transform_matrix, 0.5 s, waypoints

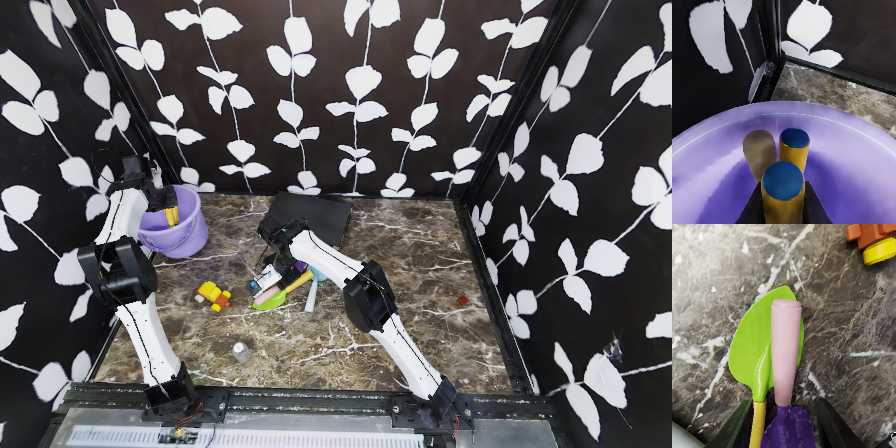R 316 119 65, -6 32 -95, 68 71 19, 46. L 547 498 167, 59 20 -78, 33 -94 0, 24. Camera -124 -55 875, 64 0 -77, 2 -100 2
right matrix: -0.732 0.679 -0.059 0.316 0.631 0.708 0.316 0.119 0.256 0.194 -0.947 0.065; gripper: 0.046
left matrix: 0.738 0.331 0.588 0.547 0.261 -0.944 0.203 0.498 0.622 0.004 -0.783 0.167; gripper: 0.024

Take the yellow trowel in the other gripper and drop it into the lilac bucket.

right matrix: -0.712 0.699 0.072 0.305 0.700 0.699 0.147 0.141 0.052 0.155 -0.987 0.016; gripper: 0.042
left matrix: 0.739 0.329 0.588 0.547 0.261 -0.944 0.201 0.498 0.621 0.005 -0.784 0.166; gripper: 0.048
